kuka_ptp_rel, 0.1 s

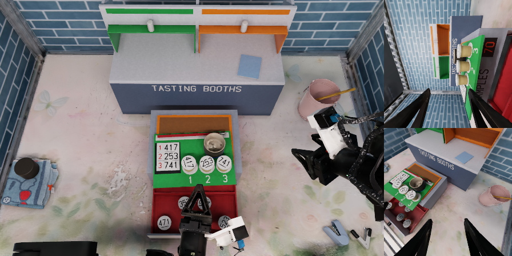R joints -7 56 62 -54 -30 -30, 266 -250 261, 63 44 -64, 57 -82 0, 57. L joints -88 101 35 67 -81 91, 176 -14 186, 99 -12 0, 0 0 -100, 68. Camera 2 -4 867, 45 1 -89, 1 -100 -1

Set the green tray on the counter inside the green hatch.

R: GRIP(57.8)
L: PTP_REL {A1 0.40, A2 2.96, A3 0.11, A4 3.18, A5 -0.54, A6 -0.02}
L: GRIP(57.8)
